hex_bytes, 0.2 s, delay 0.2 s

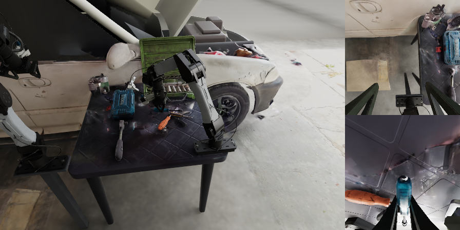R -64 697 893, 10 99 -6, 15 4 99, 23. L -650 420 782, -5 90 43, 99 0 12, 92. Camera 730, 0 64 77, 100 0 0

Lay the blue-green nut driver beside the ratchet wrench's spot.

83B6DF7D37F180064AFFF800800800800800800000
